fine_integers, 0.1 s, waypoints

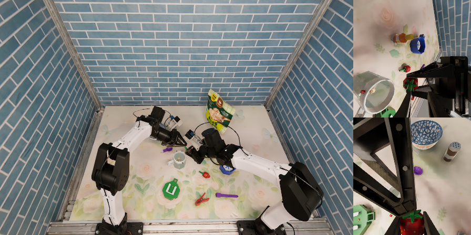R 316 -4 134, 40 62 -68, 80 -60 -8, 28. L 333 25 169, -14 -84 -53, -30 -47 83, 24. Camera -112 71 916, 63 -2 -77, -2 -100 1
31600,-409,13359,-22976,-11033,-9491,2795,33279,2492,16883,20896,-4100,304,2421

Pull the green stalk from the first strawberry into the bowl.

31877,-119,13673,-22878,-10987,-9544,2648,33553,2313,14876,21205,-3785,-61,2522
